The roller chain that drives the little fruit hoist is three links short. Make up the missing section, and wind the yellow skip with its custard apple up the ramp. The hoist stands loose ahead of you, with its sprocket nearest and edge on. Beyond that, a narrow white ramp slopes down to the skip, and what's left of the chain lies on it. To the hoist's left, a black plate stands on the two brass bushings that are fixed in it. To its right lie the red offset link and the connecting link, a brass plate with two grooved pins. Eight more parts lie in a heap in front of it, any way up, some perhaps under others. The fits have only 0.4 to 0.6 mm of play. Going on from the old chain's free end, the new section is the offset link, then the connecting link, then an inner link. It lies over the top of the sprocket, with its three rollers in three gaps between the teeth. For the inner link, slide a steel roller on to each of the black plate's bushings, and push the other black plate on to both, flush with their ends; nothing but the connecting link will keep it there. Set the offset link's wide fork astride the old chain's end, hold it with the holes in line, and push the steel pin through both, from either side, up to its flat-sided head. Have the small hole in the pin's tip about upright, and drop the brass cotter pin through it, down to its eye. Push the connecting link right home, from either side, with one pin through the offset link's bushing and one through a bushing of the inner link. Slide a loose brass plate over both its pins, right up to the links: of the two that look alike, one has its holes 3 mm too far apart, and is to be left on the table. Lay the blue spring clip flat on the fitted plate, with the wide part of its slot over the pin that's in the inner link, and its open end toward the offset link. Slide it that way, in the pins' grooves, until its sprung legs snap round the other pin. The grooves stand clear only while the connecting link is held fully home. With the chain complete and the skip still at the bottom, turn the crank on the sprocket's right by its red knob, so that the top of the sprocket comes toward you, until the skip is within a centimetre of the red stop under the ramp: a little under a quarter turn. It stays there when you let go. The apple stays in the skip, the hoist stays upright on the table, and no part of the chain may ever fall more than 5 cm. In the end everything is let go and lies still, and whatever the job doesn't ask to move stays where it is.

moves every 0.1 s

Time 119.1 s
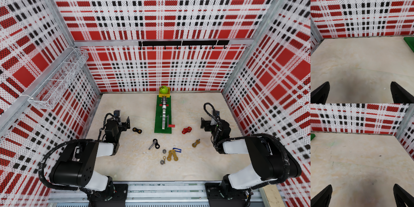C550 R587678364507535593600493496094 L437673363498529596600506501093

L511500490494504502500
L523501480488509504500
L532499472484513506500
L537502468482515507500
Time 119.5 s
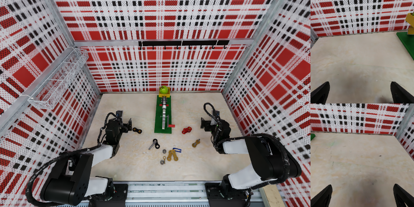C550 R587678364507535593600493496094 L443671358504536593599508493093

L537510466478515508500
L536512466476516509500
L535510465476515509500
L533509464476515509500
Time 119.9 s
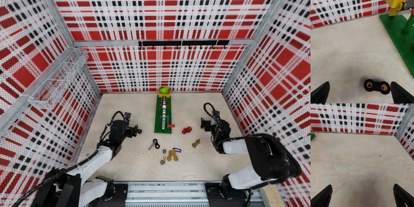C550 R587678364507535593600493496094 L453671350514552584597511478093

L533509462476515509500
L531508461477515510500
L531506460478515509500
L530504460478515509500
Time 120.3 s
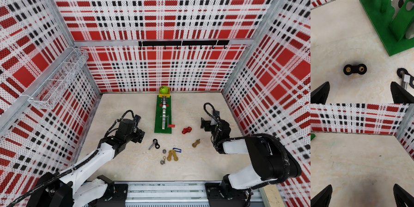C550 R587678364507535593600493496094 L466673340522570568591511459093

L530503461479514509500
L530504462478514509500
L528506463478512508500
L522506466480510507500
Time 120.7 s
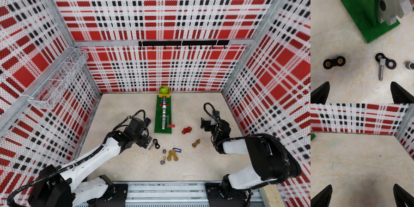C550 R587678364507535593600493496094 L478673329525584547581509442093

L517504470483508506500
L510503478488505504500
L508501482490504503500
L508500484491504502500
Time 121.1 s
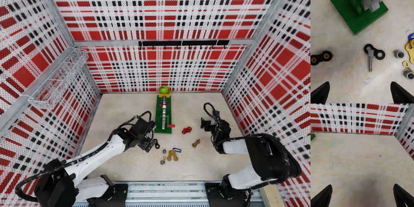C550 R587678364507535593600493496094 L482674323524590536577505436093

L511498486492504502500
L511497488493504501500
L509498489493503501500
L508498489493503501500
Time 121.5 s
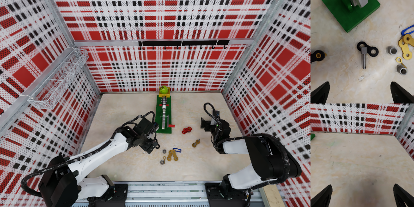C550 R587678364507535593600493496094 L484674321524592530574503433093

L508498489494503501500
L509497489494504501500
L506497491495503501500
L504497494496501501500
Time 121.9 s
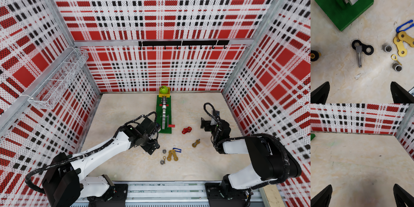C550 R587678364507535593600493496094 L486674319523594525572501431093

L502498495
L502498496
L502497497
L502497497
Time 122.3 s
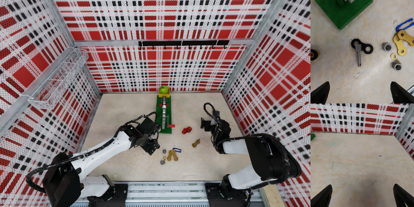C550 R587678364507535593600493496094 L486674318523594524572500431093

L502497498
L502499498
hold
hold
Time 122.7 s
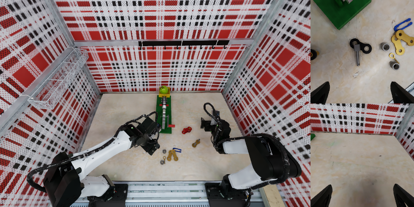C550 R587678364507535593600493496094 L487674318523595523572500431093

hold
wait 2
L501502502501508502491
L501504503502516504491
L501506504502523506495
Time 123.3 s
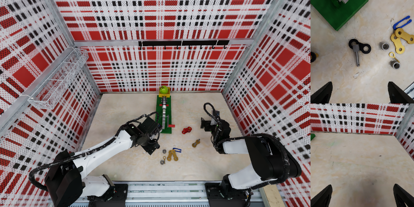C550 R587678364507535593600493496094 L488675318523595522567501426085

L500507504503527507500
L500506504503529507500
L499506504503529507500
L499507504503529507500
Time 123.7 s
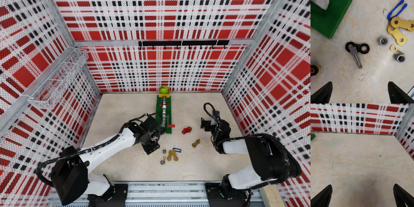C550 R587678364507535593600493496094 L489677318522596518545506411085

L498507504503530507500
L498507504502530508500
L498507504502530508500
L498507504502530508500
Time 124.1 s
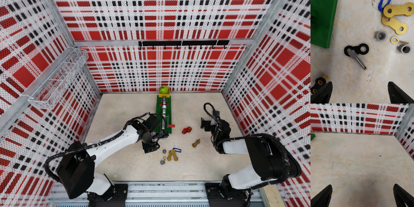C550 R587678364507535593600493496094 L489679320519597514519510402085

L497508503502530507500
L497508503502529507500
L497508503502529508500
L497507503502530508500
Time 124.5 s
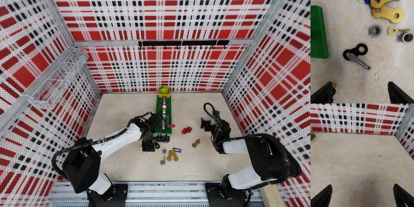C550 R587678364507535593600493496094 L490681321516598511492513401085

L497508503502530508500
L496508503502530508500
L495509504502530509500
L495510504503530509500
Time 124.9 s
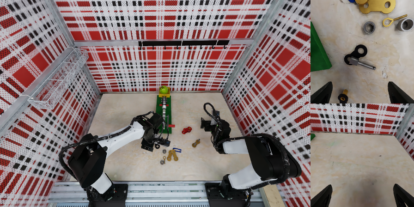C550 R587678364507535593600493496094 L490682322514599509468514406085

L495511504503530509500
L494514502502524508500
L495515502501518506500
L496514502501513505500
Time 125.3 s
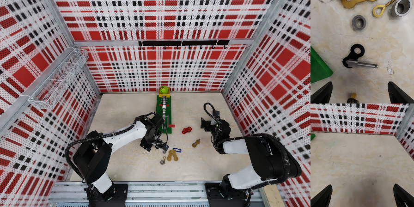C550 R587678364507535593600493496094 L490686323509599508445512417085

L496514501501510504500
L496514500501508503500
L495515499500507503500
L494517497500507504500
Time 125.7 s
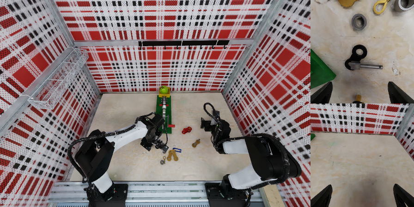C550 R587678364507535593600493496094 L491688325510599510440514421085

L493517495499506504500
L492514495499504504500
L493511495499503503500
L493509495498503503500
